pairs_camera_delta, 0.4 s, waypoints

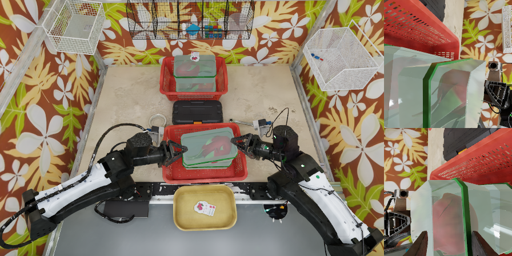R 169 58 777, -79 -17 59, 48 42 76, 47. L -38 91 771, 87 -5 49, 40 -52 -76, 48. Camera 887, -1 -49 -87

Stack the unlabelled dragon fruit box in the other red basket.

R: position x=-3 y=+3 z=-1 rotation rx=-0.6 ry=-0.8 rz=-0.9 grip=-3 | L: position x=-2 y=-15 z=-18 rotation rx=+0.1 ry=-0.6 rz=-0.6 grip=-5
